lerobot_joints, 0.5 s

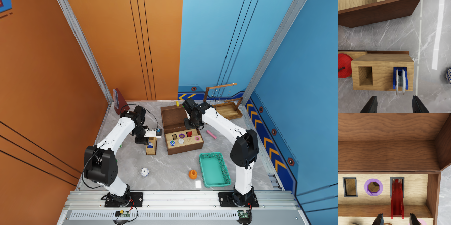R joints 34 114 107 -66 6 20, 379 -71 146, 29 7 -96, 22 -98 0, 30. L joints -14 92 78 -71 14 76, 285 194 135, 2 -26 -97, -100 -1 -2, 41. Camera -127 59 879, 65 1 -76, 0 -100 -1
{"right_j1.pos": 33.8, "right_j2.pos": 113.9, "right_j3.pos": 106.8, "right_j4.pos": -65.9, "right_j5.pos": 6.1, "right_j6.pos": 20.1, "right_grip.pos": 32, "left_j1.pos": -14.1, "left_j2.pos": 92.0, "left_j3.pos": 77.6, "left_j4.pos": -70.6, "left_j5.pos": 14.1, "left_j6.pos": 76.0, "left_grip.pos": 43}

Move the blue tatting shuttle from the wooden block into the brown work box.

{"right_j1.pos": 33.3, "right_j2.pos": 113.3, "right_j3.pos": 107.1, "right_j4.pos": -66.7, "right_j5.pos": 5.2, "right_j6.pos": 20.1, "right_grip.pos": 32, "left_j1.pos": -14.3, "left_j2.pos": 92.0, "left_j3.pos": 77.4, "left_j4.pos": -71.3, "left_j5.pos": 14.5, "left_j6.pos": 75.9, "left_grip.pos": 42}
